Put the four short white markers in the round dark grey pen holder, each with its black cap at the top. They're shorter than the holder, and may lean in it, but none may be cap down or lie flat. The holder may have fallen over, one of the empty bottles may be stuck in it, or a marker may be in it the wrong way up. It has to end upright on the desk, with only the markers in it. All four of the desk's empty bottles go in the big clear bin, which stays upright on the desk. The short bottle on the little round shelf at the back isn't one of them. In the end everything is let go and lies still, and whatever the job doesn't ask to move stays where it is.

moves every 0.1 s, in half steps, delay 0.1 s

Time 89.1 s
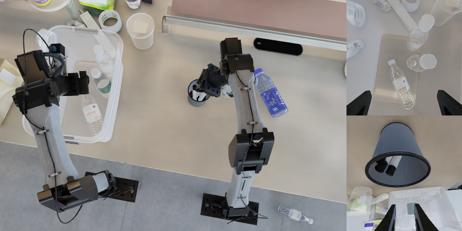C576 R522730331448585503482493402027 L419702328505586551600493501092

R615424515565428473510
R625448516568414467514
R629468512564406464510
R628472510563400460513
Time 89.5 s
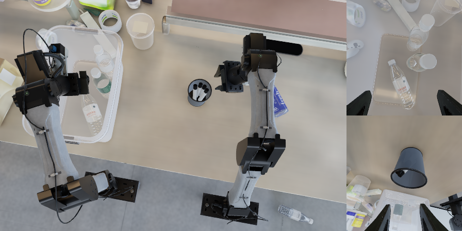C576 R539724333456589510513517402044 L419702328505586551600493501092

R628474510561396458509
R628480508555394457513
R630484505551392455509
R630492509546390452513
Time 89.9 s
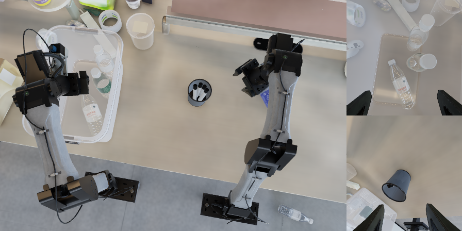C576 R559722333467593517559534427061 L419702328505586551600493501092

R630500509544390448509
R630502507537388447514
R630502507536388447510
R623524502526392450514
